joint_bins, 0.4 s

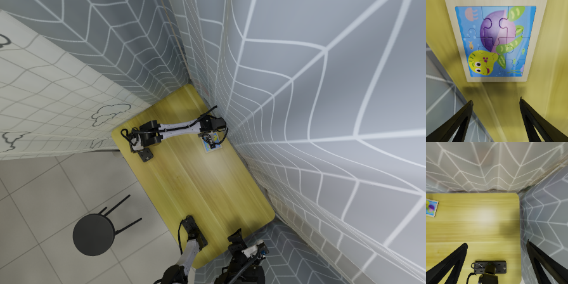R joints -12 78 100 -85 -5 -11, 272 -354 311, 47 -1 -88, -1 -100 1, 92. L joints -20 126 101 -66 0 84, 398 169 42, -1 0 -100, -97 23 1, 73. Camera 368 55 1078, 2 3 -100, 84 -54 0

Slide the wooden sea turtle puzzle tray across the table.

128 128 128 128 128 128 255 125 133 115 145 128 124 199
